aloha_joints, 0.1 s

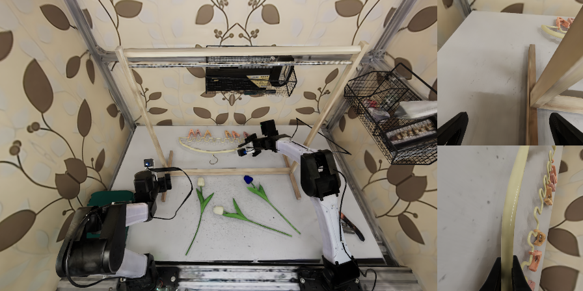R joints 16 144 112 -18 -35 -100, 561 -46 39, 35 70 -62, 62 32 71, 9. L joints 4 87 22 34 -4 -1, 371 344 65, 84 13 -53, 15 -99 -2, 93. Camera -58 63 802, 64 1 -77, 1 -100 0
[0.064, 1.522, 0.389, 0.586, -0.075, -0.015, 1.00, 0.277, 2.516, 1.958, -0.312, -0.615, -1.748, 0.09]

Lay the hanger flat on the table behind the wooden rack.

[0.064, 1.522, 0.389, 0.586, -0.075, -0.015, 1.00, 0.287, 2.559, 1.939, -0.187, -0.597, -1.710, 0.00]
